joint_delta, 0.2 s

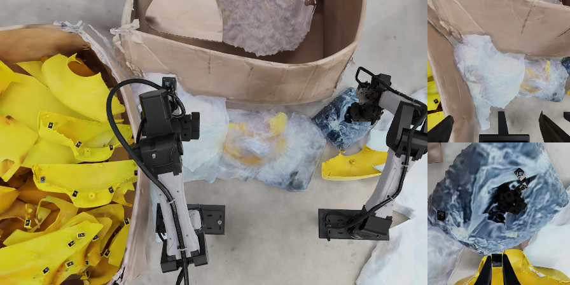R joints -12 150 90 -32 1 -13, 408 -350 134, -3 0 -100, 2 -100 0, 10. L joints 13 76 98 -85 7 11, 268 305 617, 48 -1 -88, 0 -100 1, 92. Camera 58 195 1504, 17 1 -99, 3 -100 0

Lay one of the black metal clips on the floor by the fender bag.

R501472484493495501495
